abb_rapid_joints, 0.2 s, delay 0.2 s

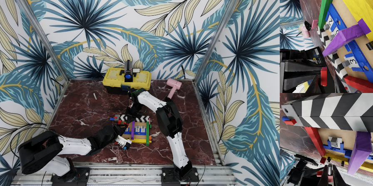R joints 34 126 102 -69 -33 41, 290 1 83, -36 43 -83, -22 -90 -38, 6. L joints -54 87 22 38 -12 96, 250 19 87, 67 -59 -45, -20 43 -88, 27. Camera -109 -63 898, 62 -1 -79, 0 -100 2
T_ROB_R: MoveAbsJ [33.6,125.7,102.0,-69.3,-33.1,40.8], vmax, fine, tool0;
T_ROB_R: g_MoveTo 6.1;
T_ROB_L: MoveAbsJ [-53.6,86.8,22.2,38.3,-11.8,95.6], vmax, fine, tool0;
T_ROB_L: g_MoveTo 26.7;

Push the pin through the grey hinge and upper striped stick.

T_ROB_R: g_MoveTo 0.0;
T_ROB_L: MoveAbsJ [-53.5,87.7,22.4,39.5,-11.2,95.2], vmax, fine, tool0;
T_ROB_L: g_MoveTo 22.7;
